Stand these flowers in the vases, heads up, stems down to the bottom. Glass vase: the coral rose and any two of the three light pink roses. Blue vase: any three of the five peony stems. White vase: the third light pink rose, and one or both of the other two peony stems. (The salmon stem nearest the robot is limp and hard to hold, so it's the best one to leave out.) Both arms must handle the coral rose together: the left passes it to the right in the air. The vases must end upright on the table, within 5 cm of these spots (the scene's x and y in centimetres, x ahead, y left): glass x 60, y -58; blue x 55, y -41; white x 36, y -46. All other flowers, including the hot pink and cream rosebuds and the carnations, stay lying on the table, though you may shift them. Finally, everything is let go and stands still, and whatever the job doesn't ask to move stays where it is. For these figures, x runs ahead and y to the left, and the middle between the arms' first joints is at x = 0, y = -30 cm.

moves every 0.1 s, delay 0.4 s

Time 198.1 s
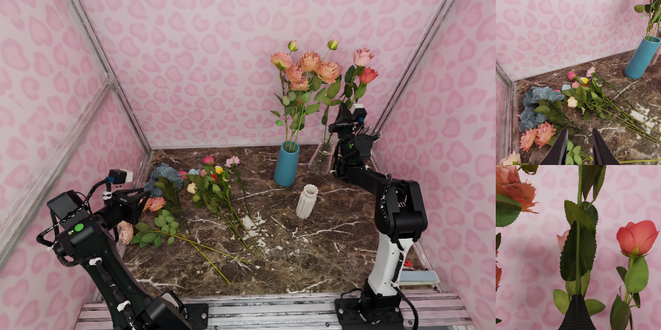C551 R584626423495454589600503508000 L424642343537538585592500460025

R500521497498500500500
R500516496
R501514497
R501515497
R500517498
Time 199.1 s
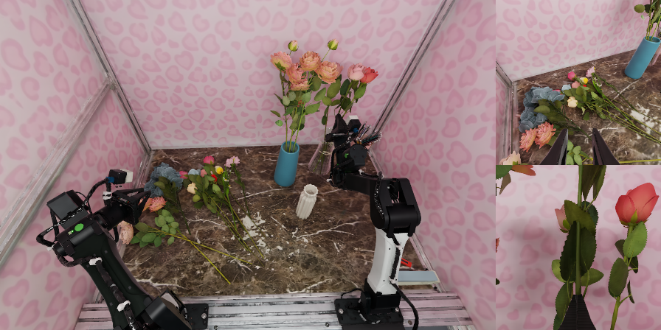C551 R584639424495456590600504508000 L424642343537538585592500460025

R500508497498500500530
R500508497498500500520
R500505497
R500502498
R500499498
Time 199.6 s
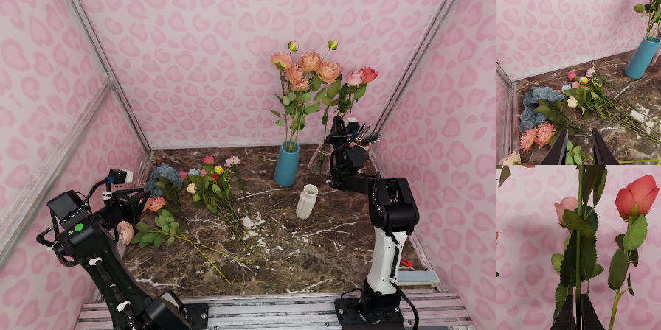C551 R584641424495457590600504508019 L424642343537538585592500460025

R500497498
R500497499
R500497499
R500496499
R500496499
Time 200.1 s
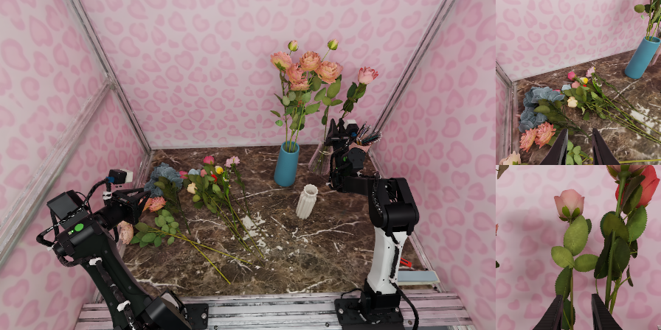C551 R584643423495458591600504508029 L424642343537538585592500460025

R500497499
R500497499
R500497499
R500497499
R500497499
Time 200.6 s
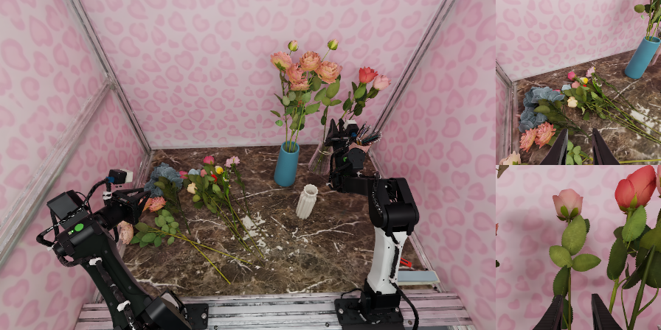C551 R584644423495459591600504508029 L424642343537538585592500460025

R500497499
R500497499
R500497499
R500497499
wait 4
R500500487 L504505505496497500500
R501498474 L507510510491494500500
